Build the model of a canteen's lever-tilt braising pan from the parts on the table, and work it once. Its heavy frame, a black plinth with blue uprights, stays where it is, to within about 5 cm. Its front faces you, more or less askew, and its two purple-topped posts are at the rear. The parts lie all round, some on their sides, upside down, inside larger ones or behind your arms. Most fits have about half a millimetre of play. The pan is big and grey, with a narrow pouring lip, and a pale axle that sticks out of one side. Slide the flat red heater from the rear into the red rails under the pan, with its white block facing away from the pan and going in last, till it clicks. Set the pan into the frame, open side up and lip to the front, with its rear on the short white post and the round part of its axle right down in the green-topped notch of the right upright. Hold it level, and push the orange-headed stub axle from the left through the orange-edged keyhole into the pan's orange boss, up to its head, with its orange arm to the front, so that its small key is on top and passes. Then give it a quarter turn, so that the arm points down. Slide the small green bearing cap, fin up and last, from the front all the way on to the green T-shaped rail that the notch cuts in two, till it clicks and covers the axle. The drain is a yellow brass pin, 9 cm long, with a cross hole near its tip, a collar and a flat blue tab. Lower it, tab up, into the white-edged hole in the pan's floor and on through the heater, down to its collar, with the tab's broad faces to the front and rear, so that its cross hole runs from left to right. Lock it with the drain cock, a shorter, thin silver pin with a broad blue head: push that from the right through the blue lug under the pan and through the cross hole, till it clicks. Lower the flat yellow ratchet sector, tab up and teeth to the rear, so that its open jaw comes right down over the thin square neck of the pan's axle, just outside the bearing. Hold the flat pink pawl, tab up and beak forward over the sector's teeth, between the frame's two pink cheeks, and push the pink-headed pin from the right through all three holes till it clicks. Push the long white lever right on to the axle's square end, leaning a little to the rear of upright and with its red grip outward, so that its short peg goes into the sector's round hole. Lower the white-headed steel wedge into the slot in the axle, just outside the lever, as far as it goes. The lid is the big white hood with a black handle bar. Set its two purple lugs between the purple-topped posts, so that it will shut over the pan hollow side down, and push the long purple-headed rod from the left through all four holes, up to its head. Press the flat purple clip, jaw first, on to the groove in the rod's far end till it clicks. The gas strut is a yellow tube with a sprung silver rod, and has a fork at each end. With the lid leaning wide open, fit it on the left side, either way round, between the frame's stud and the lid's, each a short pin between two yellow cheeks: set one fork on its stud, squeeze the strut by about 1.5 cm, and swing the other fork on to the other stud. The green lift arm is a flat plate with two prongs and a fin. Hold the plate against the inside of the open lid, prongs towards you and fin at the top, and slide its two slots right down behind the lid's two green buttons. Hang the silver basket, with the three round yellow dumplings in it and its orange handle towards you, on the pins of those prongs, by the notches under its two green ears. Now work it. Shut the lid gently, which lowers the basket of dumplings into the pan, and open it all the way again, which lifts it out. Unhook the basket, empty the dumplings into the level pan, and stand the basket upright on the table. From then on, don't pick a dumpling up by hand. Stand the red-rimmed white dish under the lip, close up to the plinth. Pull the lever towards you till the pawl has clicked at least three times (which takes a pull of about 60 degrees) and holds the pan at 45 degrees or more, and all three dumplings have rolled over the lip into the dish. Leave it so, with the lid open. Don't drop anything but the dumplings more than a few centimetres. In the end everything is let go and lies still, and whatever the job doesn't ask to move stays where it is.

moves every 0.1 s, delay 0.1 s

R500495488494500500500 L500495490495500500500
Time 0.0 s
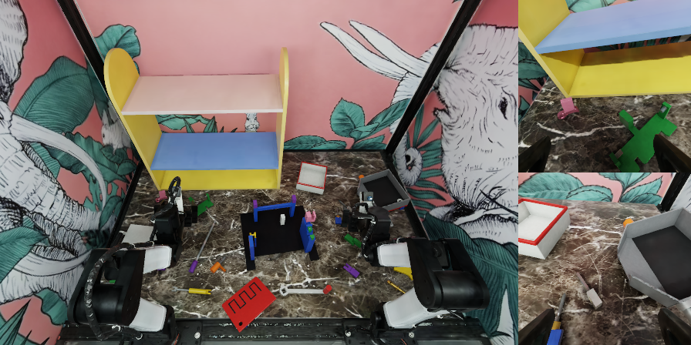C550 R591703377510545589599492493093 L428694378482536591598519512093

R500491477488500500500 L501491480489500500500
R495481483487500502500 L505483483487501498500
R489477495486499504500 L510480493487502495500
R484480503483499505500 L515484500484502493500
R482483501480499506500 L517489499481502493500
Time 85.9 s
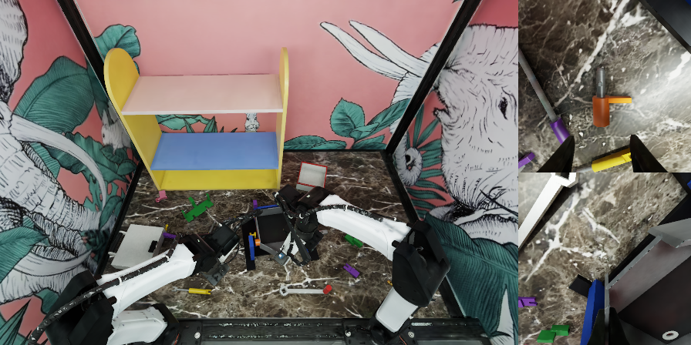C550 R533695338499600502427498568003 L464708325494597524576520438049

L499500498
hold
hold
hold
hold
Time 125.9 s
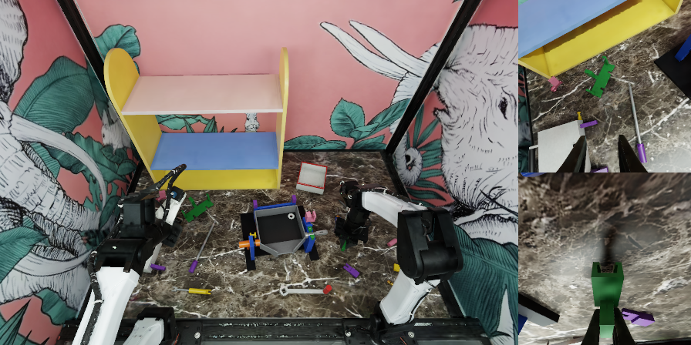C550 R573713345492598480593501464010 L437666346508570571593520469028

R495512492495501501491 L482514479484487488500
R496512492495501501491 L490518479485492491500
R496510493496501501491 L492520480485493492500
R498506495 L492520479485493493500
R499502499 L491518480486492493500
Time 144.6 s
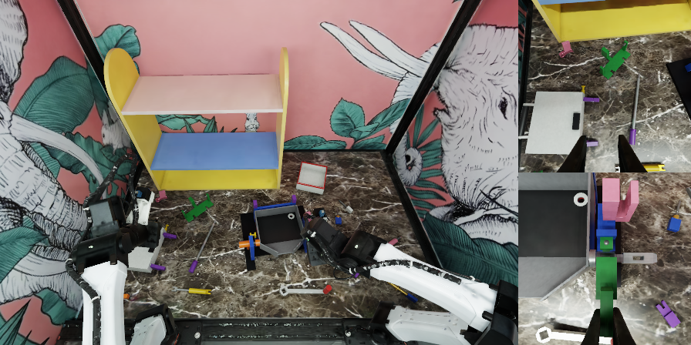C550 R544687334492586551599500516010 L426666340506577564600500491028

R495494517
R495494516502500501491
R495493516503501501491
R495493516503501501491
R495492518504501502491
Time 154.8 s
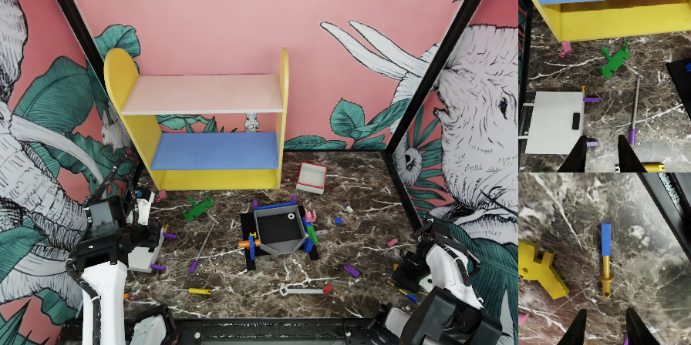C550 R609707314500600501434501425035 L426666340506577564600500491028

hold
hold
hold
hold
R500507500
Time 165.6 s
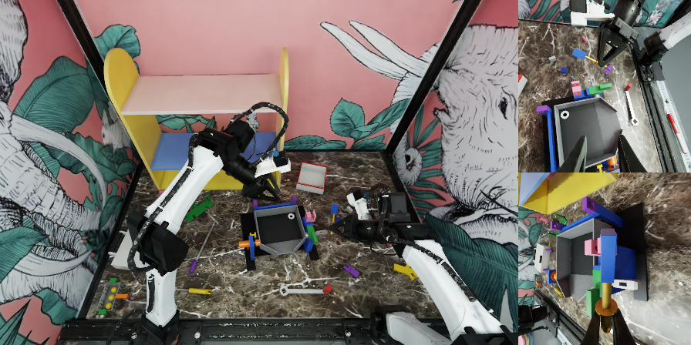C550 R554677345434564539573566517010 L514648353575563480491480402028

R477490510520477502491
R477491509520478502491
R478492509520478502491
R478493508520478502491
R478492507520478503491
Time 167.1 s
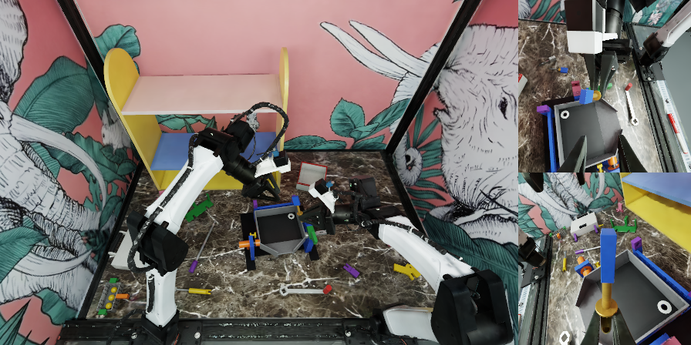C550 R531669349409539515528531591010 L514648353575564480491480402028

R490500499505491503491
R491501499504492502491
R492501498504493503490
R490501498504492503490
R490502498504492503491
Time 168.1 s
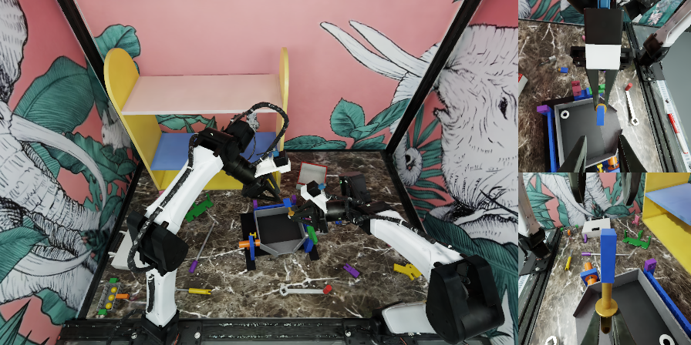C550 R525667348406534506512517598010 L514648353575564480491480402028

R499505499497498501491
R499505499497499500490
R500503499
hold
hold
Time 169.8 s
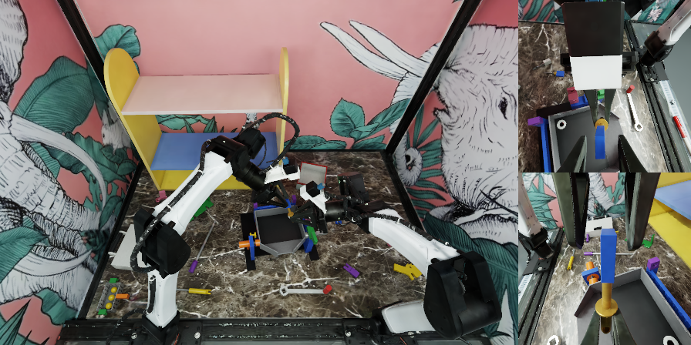C550 R524668348406533503510519598010 L520654352574564478487481403028

L500502501
L500503500
L499503500
L499503500
hold
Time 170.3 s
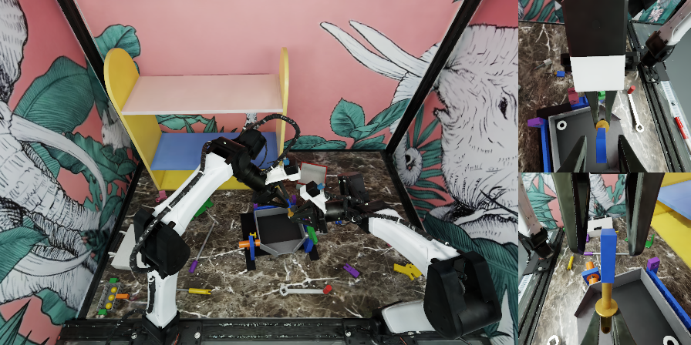C550 R524668348406533503510519598010 L521654352574564479488482402028

hold
hold
hold
hold
L500500500500500500473
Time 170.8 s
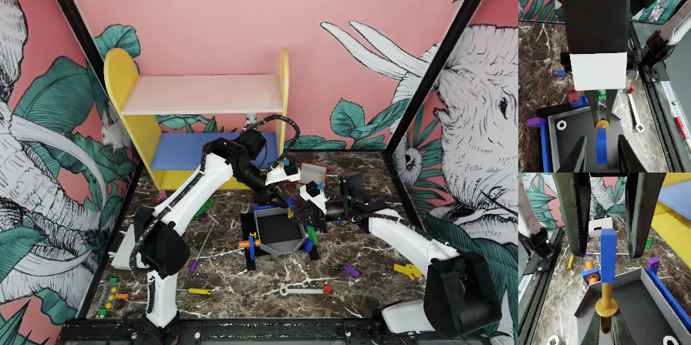C550 R524668348406533503510519598010 L521654352574564479488482402028

L500500500500500500473
L500500500500500500490
L500500499500501500494
L500500500500501500494
L500500500500501500494
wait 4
R500500500500500500514
R500501500500500500510
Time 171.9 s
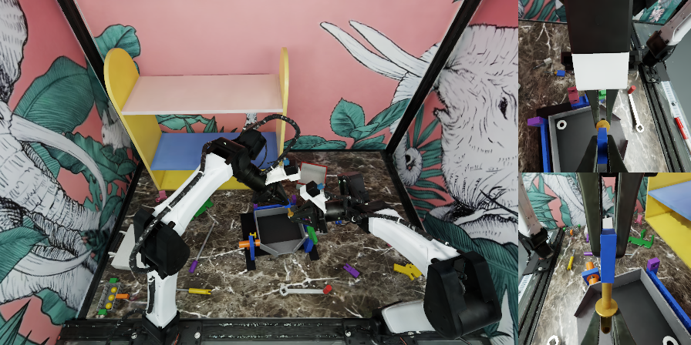C550 R524668348406533503510519598011 L521654352574564479488482402007

R500502500500500500508
L501501501
L502502501
L502502502
L502502502
L502502502
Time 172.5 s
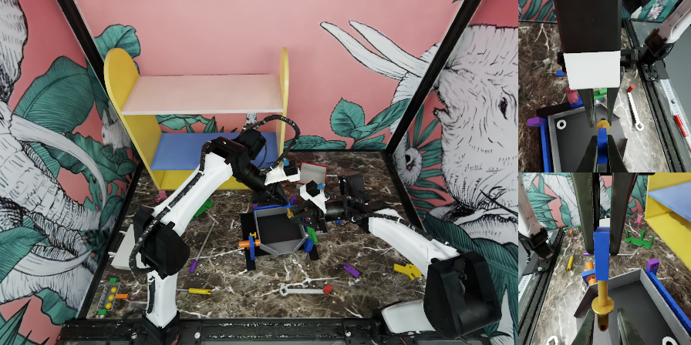C550 R524668348406533504510519598020 L520654351574564479487483402007

L502501501
L502501501
R500502499
R500502499
R500502499
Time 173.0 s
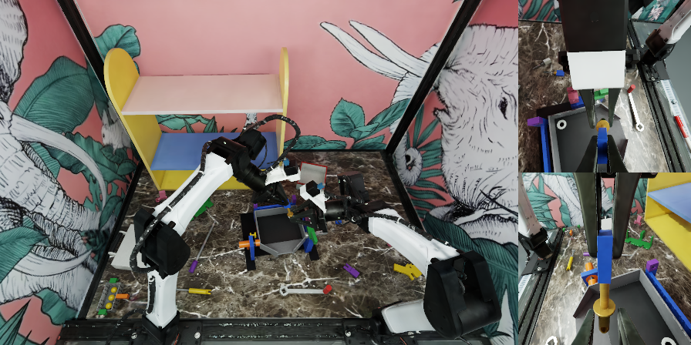C550 R524668348406533504510518598020 L520654352574564479487482402007

R500502499
R500502499
hold
hold
hold
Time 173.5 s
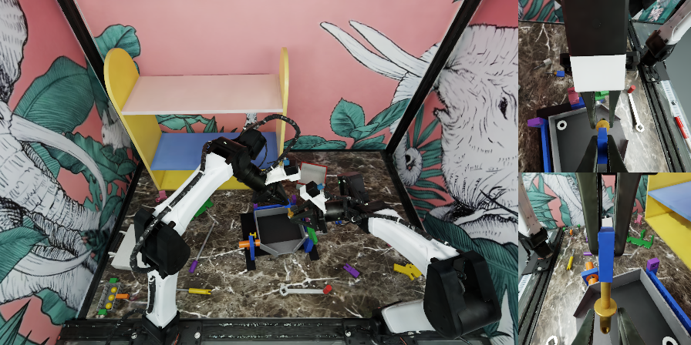C550 R524669348406533504510519598020 L521654352574564479487482402007

hold
R506499498499500500500 L502512510503495507494
R511499495498499500500 L505523521506490513494
R510499495 L504522521506491513494
R513496495 L507528527509489516494
R513491494500498501500 L506535536512486519494
R511488494501497501500 L504534537512486518493
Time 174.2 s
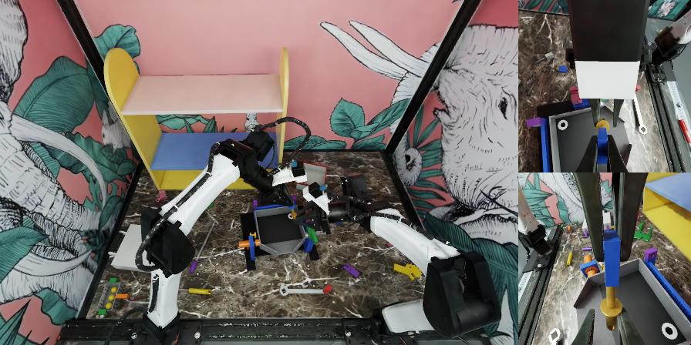C550 R528671348407536505513522597020 L525658353570569482493481402008

R516484497500501500500 L504541545515483521493
R521479501500504499500 L502547554518480524493
R517476499501503501500 L498544553518482523493
R520474500501507499500 L494544552518483521493
R523473503503510496500 L494539543514486517493
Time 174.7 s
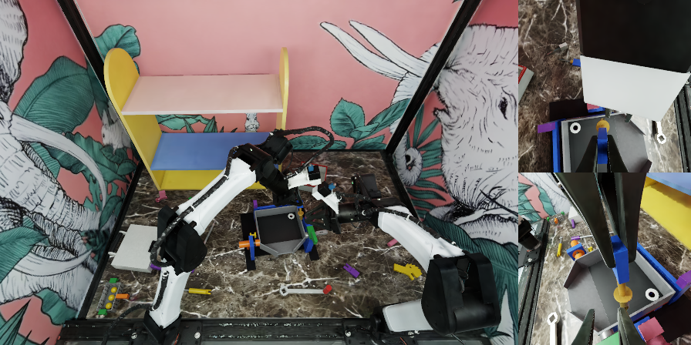C550 R537674350411544511525527593020 L531669362559581497508491401008

R532478507502517492500 L497524526510491511493
R540485511500522488500 L498518515507494507493
R544492509497525487500 L498516508505496504493
R546495507496526486500 L496519505503497504493
R547495504495526487500 L496511504504498503493
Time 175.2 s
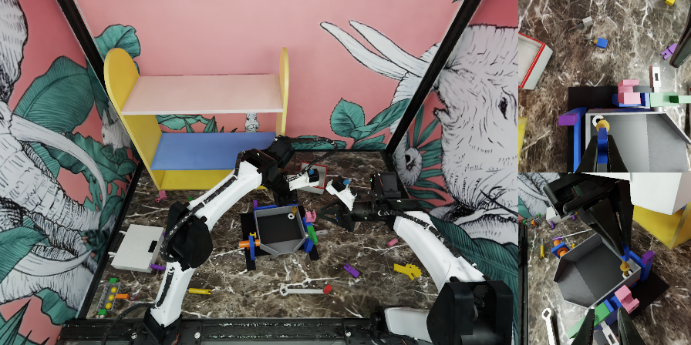C550 R550670354422553531549522584020 L530679367551586504515495401008

R547495501495526487500 L498500505505498502493
R547495498495527488500 L498495506506498501493
R547495496495527488500 L498494505505498501493
R547494493495527488500 L497495504505499501493
R547496491495527489500 L497495503504499502493
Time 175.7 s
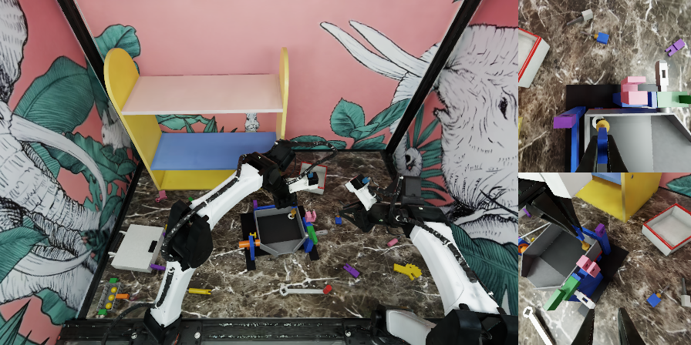C550 R567669354443565550576517563020 L530681368551586505516497401008

R547496488495528489500 L497495502504499502493
R548495486495528489500 L497493501503499501493
R547495482495528490500 L498493500
R545496481495527490500 L498493500
R533496484496520493500 L499494500
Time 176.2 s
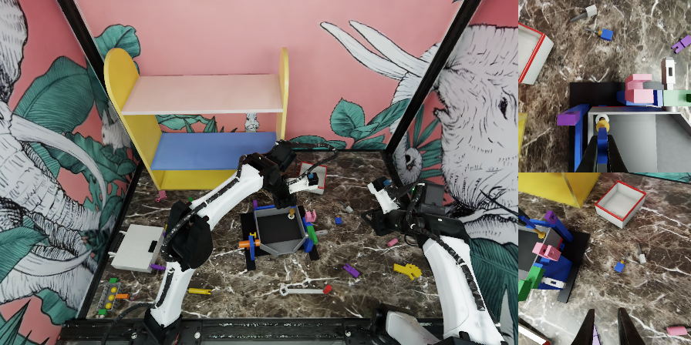C550 R583669350470574561593510534020 L529680368549587508517500401008

R528495485497518493500 L500497500
R526494485498517494500
R526492485500516494500
R521492487501513495500
R517493489500511496500
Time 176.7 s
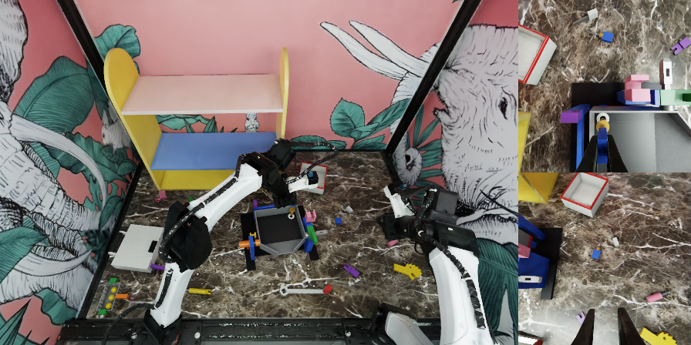C550 R592668346486576563599505516020 L529679368550586509517500401008

R514495489499510496500
R514496489499509497500
R514494489500509496500
R514493490501509496500
R513494490501508496500
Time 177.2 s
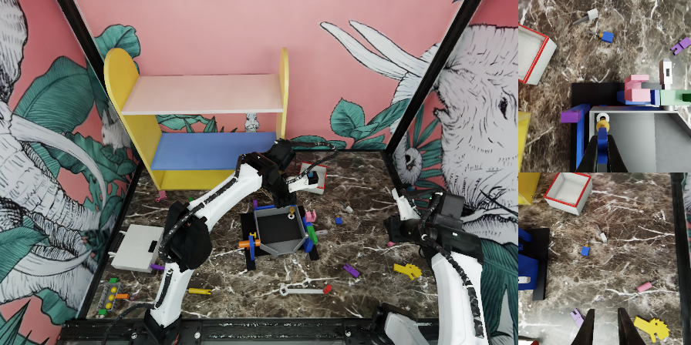C550 R595668344492577563600503508020 L529679368550586509517500401008

R513494491501508497500
R510495492500506497500
R507496494500505498500
R505496495500503498500
R504496495501503498500
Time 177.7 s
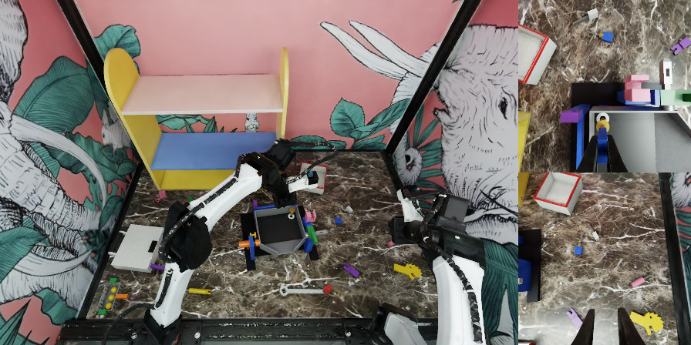C550 R598667342497577563600501503020 L529679368550586509517500401008

R504495495501503498500
R504495496501503498500
R503496496
R503497498
R502498499
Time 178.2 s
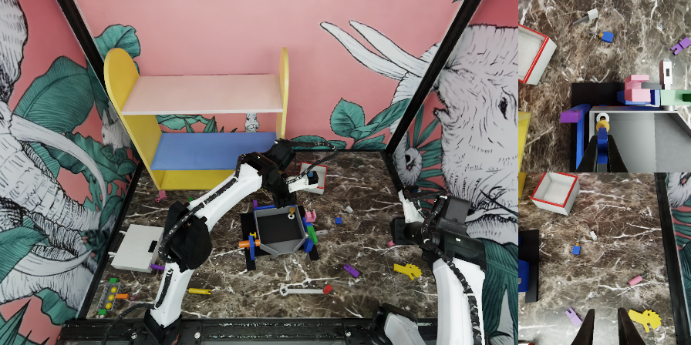C550 R598667341499577564600500501020 L529679368550586509517500401008

R501498500
R500498501
R500498501
R499498501
R499498501
R499498501
R500498501
R500498501
R500498501
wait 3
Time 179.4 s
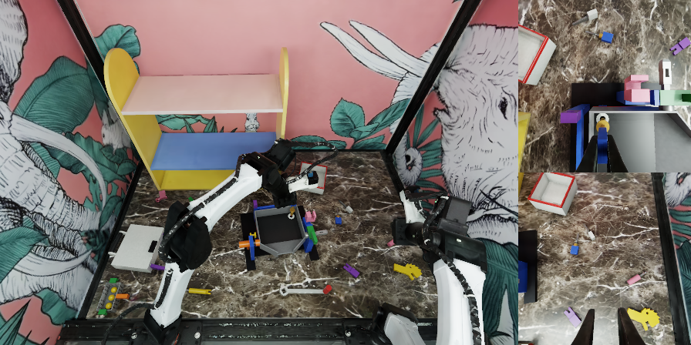C550 R599666341500577564600500500020 L529679368550586509517500401008

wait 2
L499503501
L498506502
L498508502
L499508501
L499506500
L499503501
L499504501
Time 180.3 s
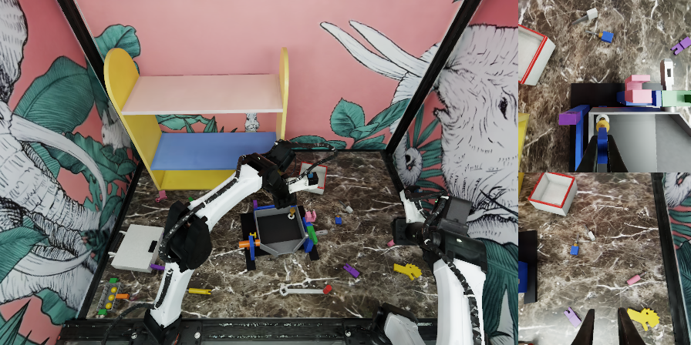C550 R599666341500577564600500500020 L530680368550586509517500401008

L498504500
L498504500
L498504500
L498502501
L499500501
hold
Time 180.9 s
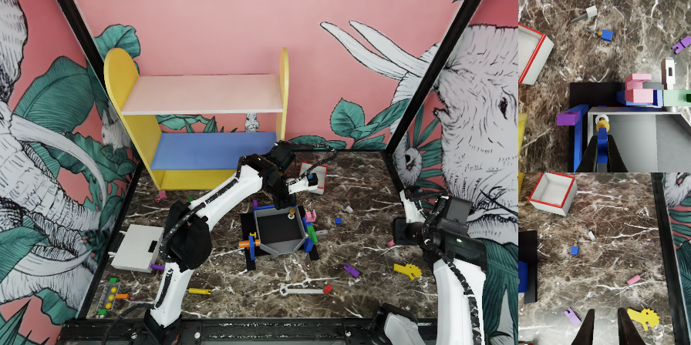C550 R599666341500577564600500500020 L529681368550586508517500401008

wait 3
L500501500
L500502500
L500505500
L500506500
L500506500
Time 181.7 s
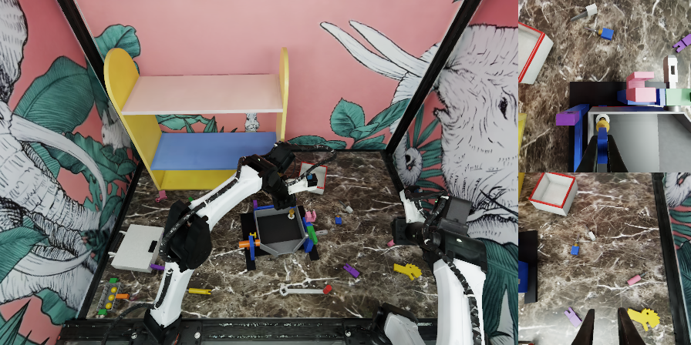C550 R599666341500577564600500500020 L529683368550586508516500401008

L500502500
hold
L499497500
L499497500
L500497500
L499497500
L499497500
L499497500
L500497500
L499497500
L500497500
L500497500
L500497500
L498504499
L497510499499500501493
L497514498
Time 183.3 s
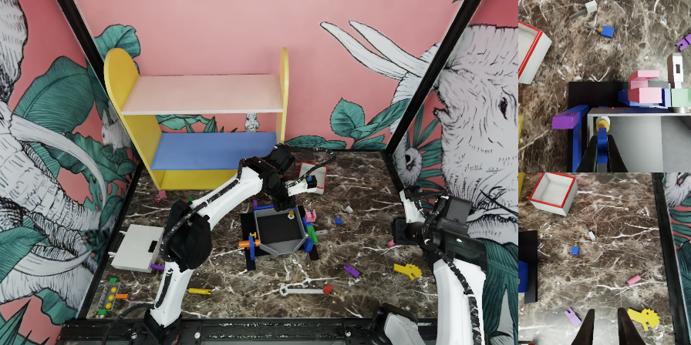C550 R599666341500577564600500500020 L529686368550586508516499401008

L497513498498499502493
L496513498498499502493
L496511498
L496513497498499502493
L495514497498499503493
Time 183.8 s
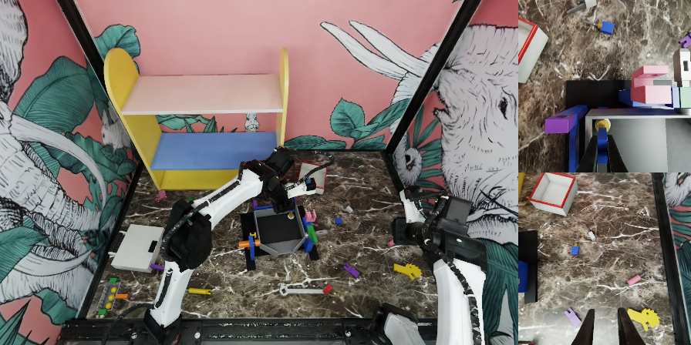C550 R599666341500577564600500500020 L529688368550587507516499401008

L495515497498499503493
L495514497498499503493
L495512497498499503493
L495511497498499503493
L495511497498499503493
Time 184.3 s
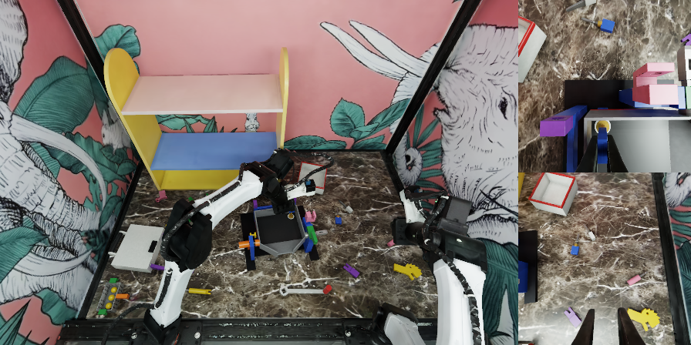C550 R599666341500577564600500500020 L529690368550586507516499401008

L495511497498499503493
L495511497498499503493
L495511497498500503493
L495511497497500504493
L495511497497500504493
L495510497497499504493
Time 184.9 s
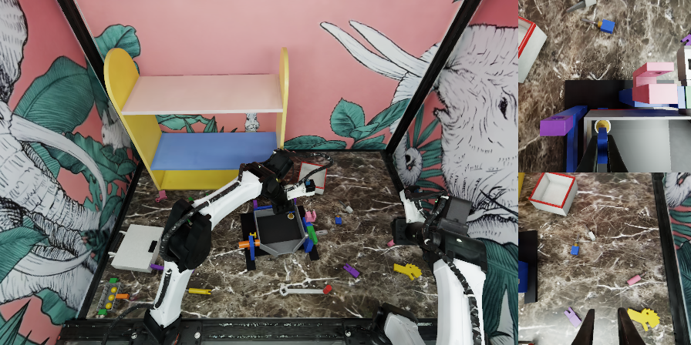C550 R599666341500577564600500500020 L529690368550586508516499401008

L496510498498499503493
L496510498498499503493
L496509498498500503493
L497509497498500503493
L497509497498500503493
L497509497498500503493
L497509497498500503493
L497509497498500503493
L497509497498500503493
L497508498498500503493
L497508497498500503493
L497509497498500503493
L497508497498500503493
R498506511493503504528 L498504499499500501493
R496512521486506508528 L499500500500500500493
R492519531480507509515 L499500500500500500514
R490528531476509508500 L499500500500500500510
R491526521479509506500 L500499500500500500508
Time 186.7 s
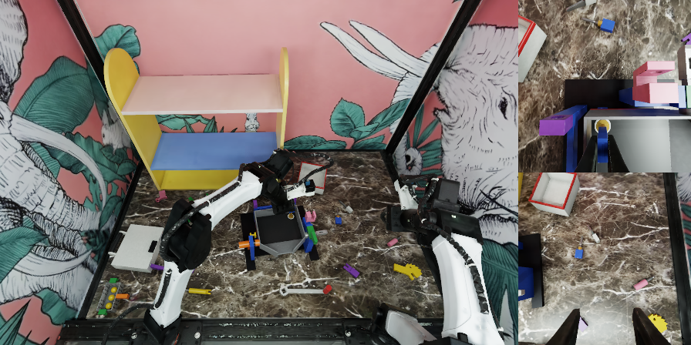C550 R596671352494586550600507499047 L526693367546589505517497402018

R490522517482509503500 L508487506504501495500
R488522517483509501500 L512476509506501492500
R484529520481507500500 L512475509507501492500
R489525511484506500500 L512475509506501492500
R490526508484507498500 L509474507506501493500
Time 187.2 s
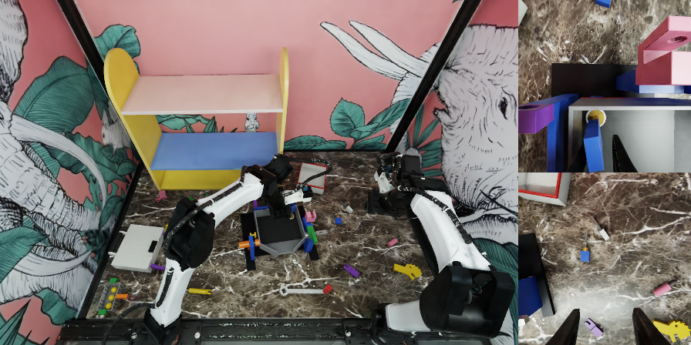C550 R590679362493594535599510493047 L526696366544590503517495402018

R487526507485506497500 L504473504505501495500
R482531513483505496500 L497477500503501497500
R484530508484504497500 L495482497
R486531504484504495500 L492483497
R485530502485503494500 L491484496
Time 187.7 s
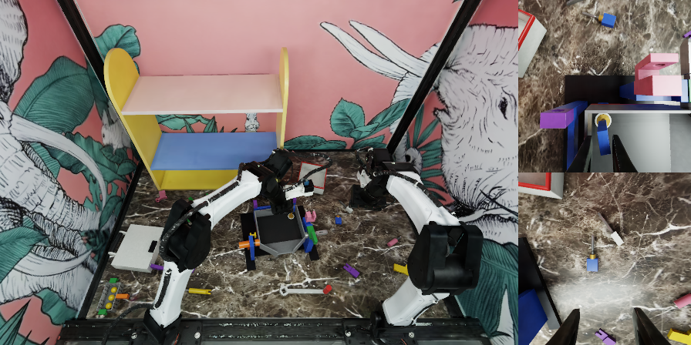C550 R583690371495598518599507488047 L527689368548587508517499401018

R480533505485502494500 L490482495
R483530501487501495500 L491483495499500500500
R489534496488502495500 L481478499499497499500
R493536495490502494500 L470475503500493499500
R495535495491502494500 L467476504500492499500
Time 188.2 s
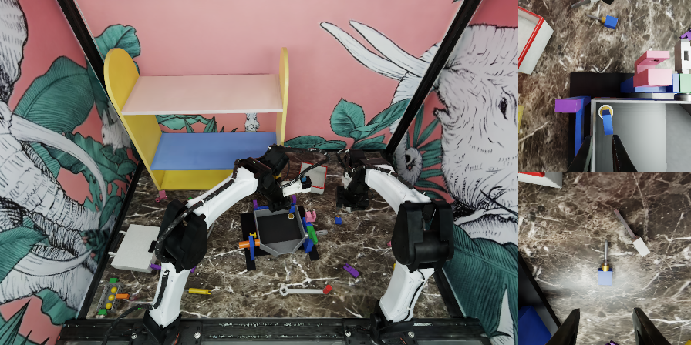C550 R576700375497600508599503489047 L524685370549587509519500402018

R496526495493501495500 L461479502499490499500
R500515493495501496500 L460486499497489500500
R503507492496501496500 L457490498496488501500
R503506490496501496500 L469495498496491501500
R503506489495501496500 L468495496496491501500
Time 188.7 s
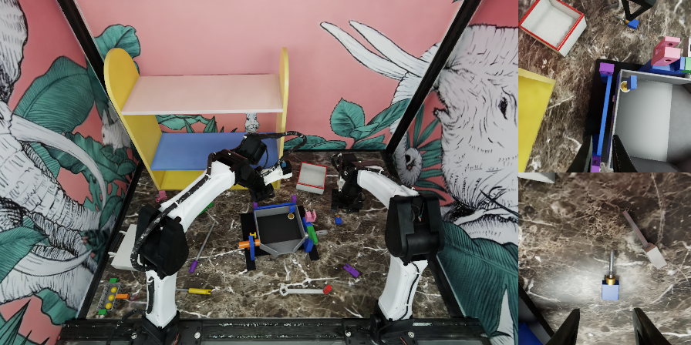C550 R575706376499600505599502489047 L508674375550584520534502406018

R503506489495501496500 L465495494496490501500
R502506489495501497500 L457494493496488501500
R501506490495500498500 L465495494497490501500
R501506491496500499500 L465494493497490501500
R501505493496500499500 L464497491497489501500
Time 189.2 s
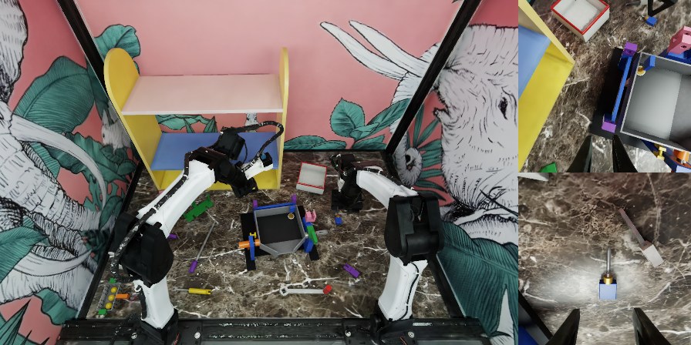C550 R575707375502600504599499488047 L495668376549583527546502411018

R501503495 L457498489496487501500
R500501498 L466499491496489501500
L466497491497489501500
R499499501 L465500488497488501500
R499499502 L457502485496486501500
